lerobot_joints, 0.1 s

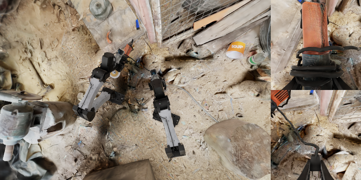R joints 36 56 41 -29 0 0, 244 -56 168, 59 42 -69, 58 -81 1, 21. L joints -3 59 48 -45 5 12, 273 205 154, 56 -10 -82, -26 -96 -6, 52. Camera 158 -122 1091, -5 17 -98, 34 -92 -18
{"right_j1.pos": 35.6, "right_j2.pos": 55.8, "right_j3.pos": 41.1, "right_j4.pos": -29.2, "right_j5.pos": 0.3, "right_j6.pos": -0.5, "right_grip.pos": 22, "left_j1.pos": -2.5, "left_j2.pos": 58.8, "left_j3.pos": 48.1, "left_j4.pos": -44.6, "left_j5.pos": 4.7, "left_j6.pos": 12.1, "left_grip.pos": 55}

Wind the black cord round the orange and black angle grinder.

{"right_j1.pos": 36.5, "right_j2.pos": 60.2, "right_j3.pos": 38.7, "right_j4.pos": -30.0, "right_j5.pos": -0.1, "right_j6.pos": -0.3, "right_grip.pos": 0, "left_j1.pos": -5.2, "left_j2.pos": 64.4, "left_j3.pos": 50.8, "left_j4.pos": -49.2, "left_j5.pos": 5.8, "left_j6.pos": 14.2, "left_grip.pos": 11}
